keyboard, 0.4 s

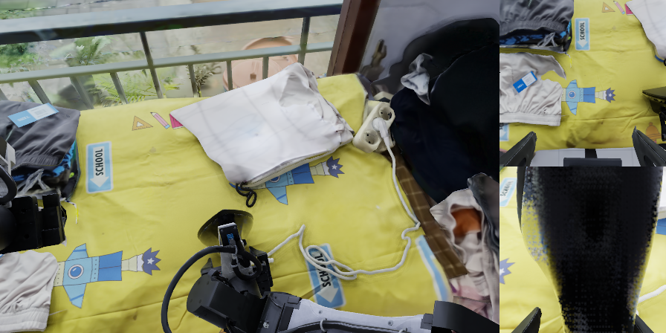R -34 756 246, -20 60 77, 97 -1 26, 73. L -314 538 229, -7 87 48, 99 -1 16, 92. Camera 854, 0 86 51, 100 0 0

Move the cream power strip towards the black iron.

R> d12 r22 s33 l1
